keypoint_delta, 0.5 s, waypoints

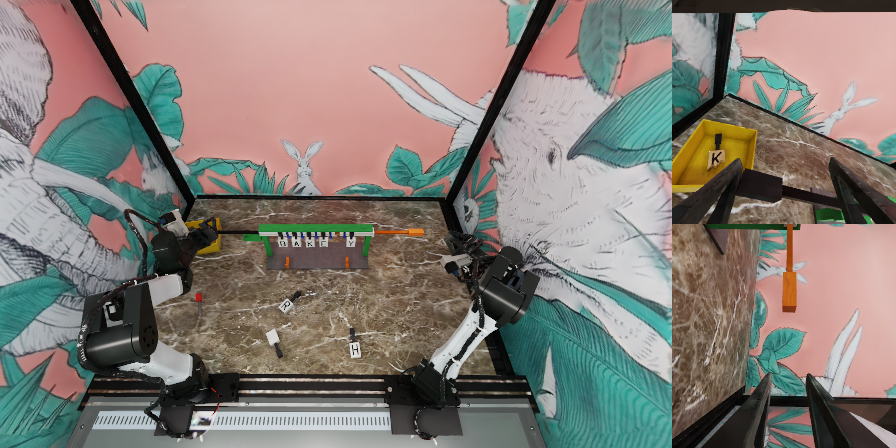R 395 737 544, -63 0 77, 0 -100 1, 37. L -429 705 561, 3 19 98, 88 -48 7, 91. Camera 897, 1 78 63, 100 -1 0

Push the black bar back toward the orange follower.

R500500500500504500500495501 L518510494519509492520512502
